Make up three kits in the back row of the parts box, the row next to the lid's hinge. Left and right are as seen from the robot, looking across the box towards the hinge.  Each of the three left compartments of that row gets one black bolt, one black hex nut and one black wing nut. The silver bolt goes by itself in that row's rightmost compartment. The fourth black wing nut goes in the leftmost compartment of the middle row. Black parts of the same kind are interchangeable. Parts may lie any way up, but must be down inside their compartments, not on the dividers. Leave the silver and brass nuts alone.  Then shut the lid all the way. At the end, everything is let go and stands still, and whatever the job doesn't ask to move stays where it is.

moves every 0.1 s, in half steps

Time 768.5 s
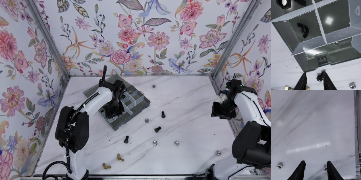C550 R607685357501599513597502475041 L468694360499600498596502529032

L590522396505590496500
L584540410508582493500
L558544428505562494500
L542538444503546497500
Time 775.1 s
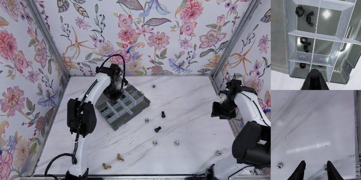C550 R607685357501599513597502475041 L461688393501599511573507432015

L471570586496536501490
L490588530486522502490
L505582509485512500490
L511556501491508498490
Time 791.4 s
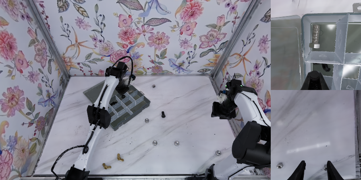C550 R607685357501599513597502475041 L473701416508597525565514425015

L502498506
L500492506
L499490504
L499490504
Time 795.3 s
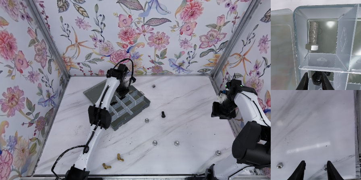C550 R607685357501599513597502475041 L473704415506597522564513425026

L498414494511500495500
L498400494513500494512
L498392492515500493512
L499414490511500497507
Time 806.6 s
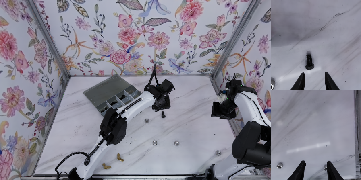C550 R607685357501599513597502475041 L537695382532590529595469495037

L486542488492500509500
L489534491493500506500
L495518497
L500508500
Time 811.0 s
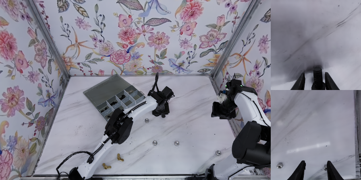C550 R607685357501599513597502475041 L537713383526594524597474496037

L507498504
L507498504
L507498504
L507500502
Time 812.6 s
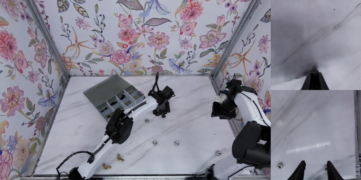C550 R607685357501599513597502475041 L538713383527593525596473497015

L460396472502510501490
L447348468506516500490
L414330484511532503490
L388336502516546506490
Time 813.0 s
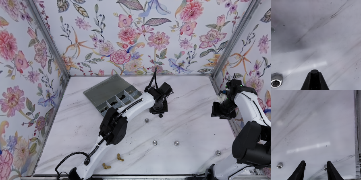C550 R607685357501599513597502475041 L533702377525594521597476491015

L346392515509552516490
L321446522504556526490
L317482517499560532490
L321490508495566531490
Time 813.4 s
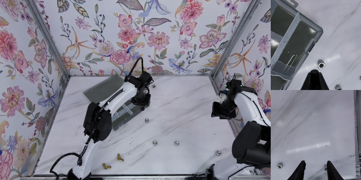C550 R607685357501599513597502475041 L503691383518597515594488468015

L328480504496568528490
L330466505495570525490
L330462505494570523490
L328464505494570523490
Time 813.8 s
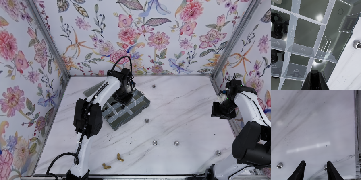C550 R607685357501599513597502475041 L479692385510599505584495447015

L332470517497564520490
L337478528499560519490
L372510532502546514490
L402544529503534511490
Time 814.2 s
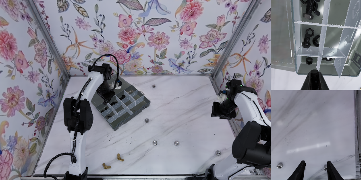C550 R607685357501599513597502475041 L451690391502600503570500428015

L446572514498522509490
L478582504497514505490
L493568504499508504490
L495552504
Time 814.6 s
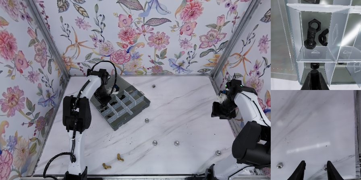C550 R607685357501599513597502475041 L446701390501600499566499425015

L495538504501504502490
L495530497
L496518499
L493516498
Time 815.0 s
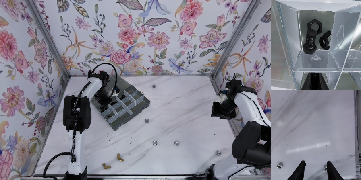C550 R607685357501599513597502475041 L446704390501600500565499424015

L494508500
L493508498
L494508495
L494508495
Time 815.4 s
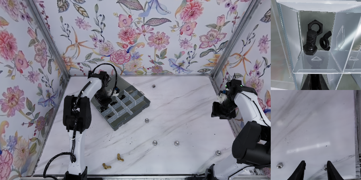C550 R607685357501599513597502475041 L446705390501600500565499424015

L494506495
L496502499
hold
hold
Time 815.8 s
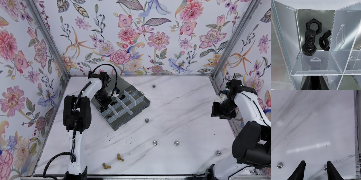C550 R607685357501599513597502475041 L446706390500600499564499423015

hold
hold
L500498500498500501514
L500498500498500501511
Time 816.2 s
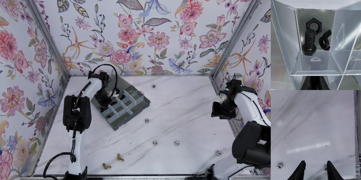C550 R607685357501599513597502475041 L446706390500600499564499423021

L500498500498500501509
hold
hold
hold
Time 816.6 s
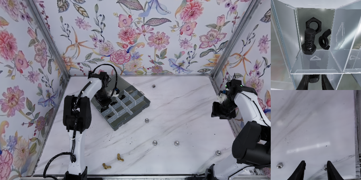C550 R607685357501599513597502475041 L446705390500600499564499423025

L503462510512488498500
L505426515522478496500
L511376524548460486516
L516328533575444478516
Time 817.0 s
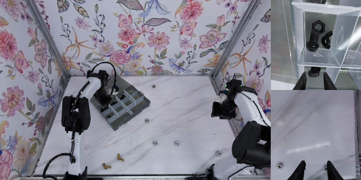C550 R607685357501599513597502475041 L446699391501600507571504430036

L518308524587440470521
L521314523587440463513
L519362513569454467514
L516402504552468472508
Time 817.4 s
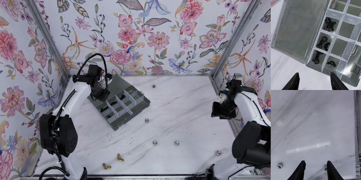C550 R607685357501599513597502475041 L448674389507590543587515453058

L512444507532480482500
L510462512523488487500
L510470518518492490500
L507474515517494493500
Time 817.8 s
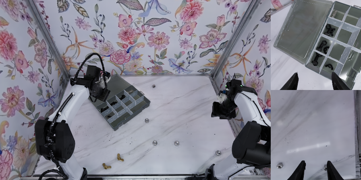C550 R607685357501599513597502475041 L448671388508587549590514459060

L507476510515496493500
L505476511515496495500
L505476509513498496500
L505476509511498497500
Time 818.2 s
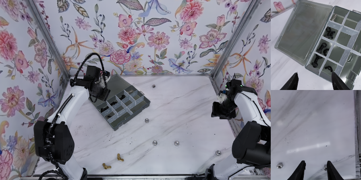C550 R607685357501599513597502475041 L449669389509585552591514461060

L502484506508500498500
L501496502
hold
L499504498
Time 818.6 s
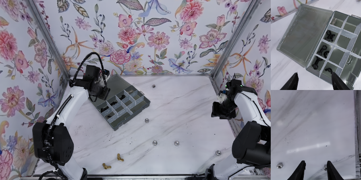C550 R607685357501599513597502475041 L449668390510583555591514462060

hold
hold
L475524514489476493495
L450544528483454486495
L411576552473424481487
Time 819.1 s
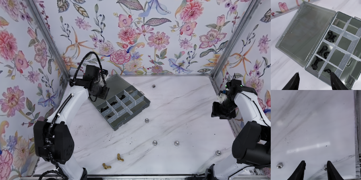C550 R607685357501599513597502475041 L446670392508584553595509471054

L379600570467404481490
L365610574468394483486
L366610567470390484490
L370604562476392488485
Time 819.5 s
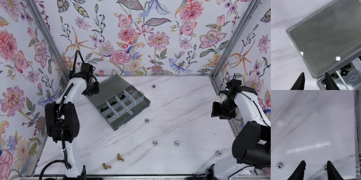C550 R607685357501599513597502475041 L429685404494591542599500514038

L372600561479394494490
L393590555484416496490
L412578549487436500494
L447554518488460502500
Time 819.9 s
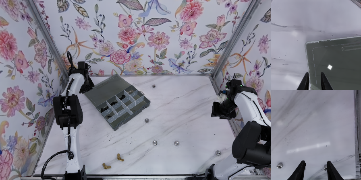C550 R607685357501599513597502475041 L412698417482593533583497555023

L470532497488476502500
L485520477488488502500
L488516481489492503500
L489516484490494503500
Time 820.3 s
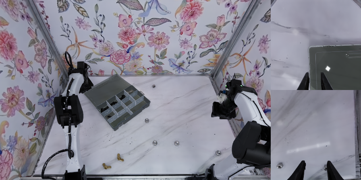C550 R607685357501599513597502475041 L409700419479593530578497563023

L489516484490496503500
L490514488490496503500
L496514493492498502500
L496514495
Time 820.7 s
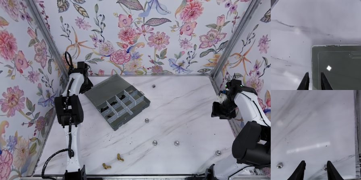C550 R607685357501599513597502475041 L409700418478594527577500564023

L498510494
L499506496
L500504500
hold
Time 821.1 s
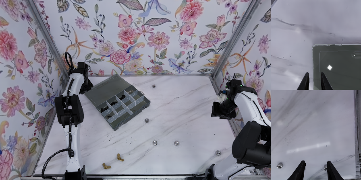C550 R607685357501599513597502475041 L408701417477594526577501564023

hold
hold
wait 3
L497516511504502501500
L492536521
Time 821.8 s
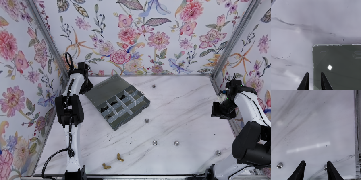C550 R607685357501599513597502475041 L408702418477594526577501564023

L488548522
L488560516
L486548510
L490534507500502500500
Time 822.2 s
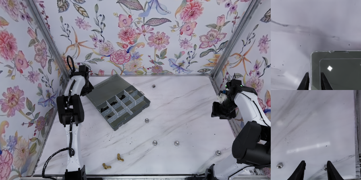C550 R607685357501599513597502475041 L407709419477594526576501564023

L492524507
L495520506
L495514506
L497508505
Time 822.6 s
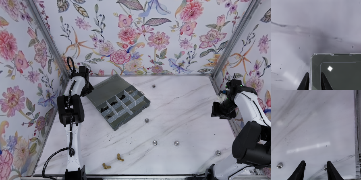C550 R607685357501599513597502475041 L407711420477594526576501564023

L497508503
L497508503
L496508501
L498508501
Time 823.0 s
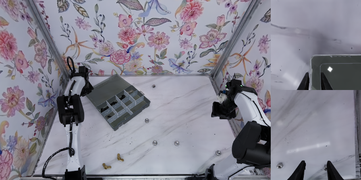C550 R607685357501599513597502475041 L406711420477594527577501564023

L499508498
L501506498
L504504499
hold
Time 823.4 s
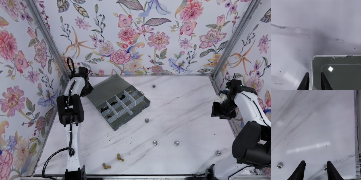C550 R607685357501599513597502475041 L406712420477594526577501564023

hold
hold
L502498501499500498495
L502498501499500498495
L502498501500500500494
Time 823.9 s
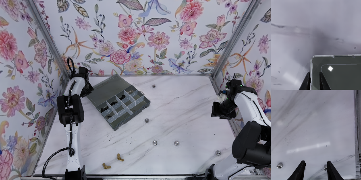C550 R607685357501599513597502475041 L406713420478594526577501563019

L501494502500498500494
L501492502502498499494
L499492502502498499495
L499492502502500499495
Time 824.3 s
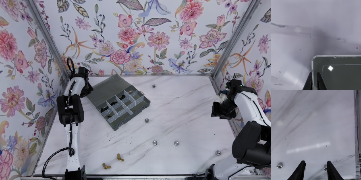C550 R607685357501599513597502475041 L406713419478594525577501564009

L501492504502500499495
L501494504502500501495
L502492506
L502494508
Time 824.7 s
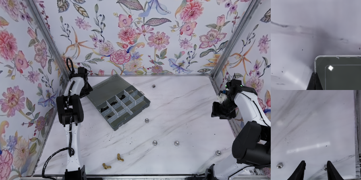C550 R607685357501599513597502475041 L405713419478594524577502564002

L502494508
L502494508
L495472525520498511500
L485448542535498521500
L483416543550496535500
L482384543564494546500
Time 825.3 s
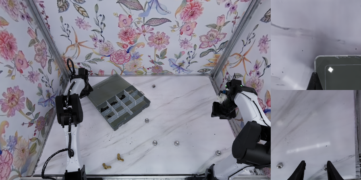C550 R607685357501599513597502475041 L405711420472590532577501564002

L486362536570494552500
L490352528572494554500
L499352517572494554500
L504354507572494552500
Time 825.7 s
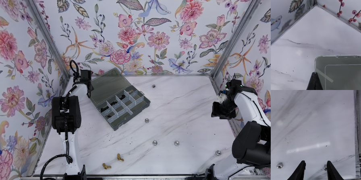C550 R607685357501599513597502475041 L405697419454570554577501564002

L510356497572492552500
L516360489571492550500
L521368479569492550500
L524372470569494548500
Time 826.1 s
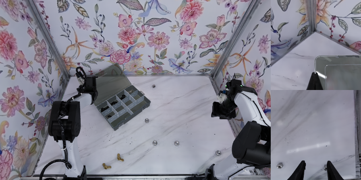C550 R607685357501599513597502475041 L409684416441541570577501564002

L528384460566494545500
L530392453563494542500
L529428458547496532500
L526460463530500522500
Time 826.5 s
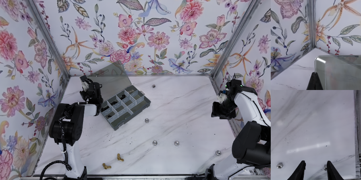C550 R607685357501599513597502475041 L414675411436512576576501565002

L518476476519500513500
L510484484511500509500
L506488492508500506500
L504490493506500505500
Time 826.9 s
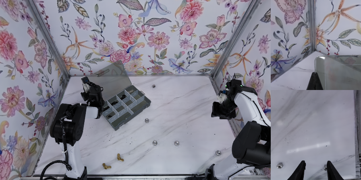C550 R607685357501599513597502475041 L415674409435507576576501565002

L504492493505500503500
L502492493
L502494493
L501494496
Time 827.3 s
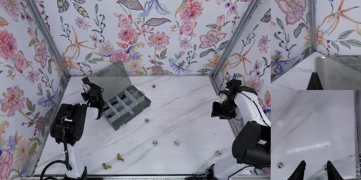C550 R607685357501599513597502475041 L415673408435505576576501565002

L499496498
hold
hold
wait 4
L500498500500502500521
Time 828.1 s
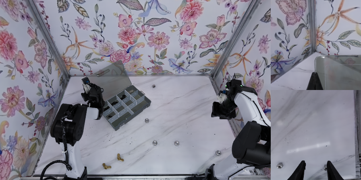C550 R607685357501599513597502475041 L415673408435504576576501565005

L500498500500502500521
L498500501500500500514
L498506499
L498508499
